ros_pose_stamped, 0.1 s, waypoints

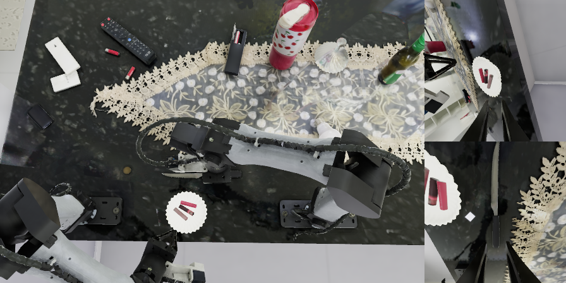R 103 -35 66, -2 3 -100, 100 4 -2, 31. L -66 69 70, 62 -27 -73, -66 33 -68, 21. Camera -73 -24 886, 29 0 -96, 1 -100 1
right_pose: {position: {x: 0.1028, y: -0.0351, z: 0.0660}, orientation: {x: -0.693, y: -0.720, z: -0.004, w: 0.016}}
right_gripper: {position: 0.0309}
left_pose: {position: {x: -0.0661, y: 0.0688, z: 0.0698}, orientation: {x: -0.495, y: 0.788, z: -0.303, w: 0.206}}
left_gripper: {position: 0.0214}

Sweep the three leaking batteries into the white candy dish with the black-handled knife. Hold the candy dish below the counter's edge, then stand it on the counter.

right_pose: {position: {x: 0.1049, y: -0.0293, z: 0.0790}, orientation: {x: -0.693, y: -0.720, z: -0.028, w: 0.029}}
right_gripper: {position: 0.0318}
left_pose: {position: {x: -0.0677, y: 0.0639, z: 0.0886}, orientation: {x: -0.495, y: 0.780, z: -0.330, w: 0.194}}
left_gripper: {position: 0.0222}
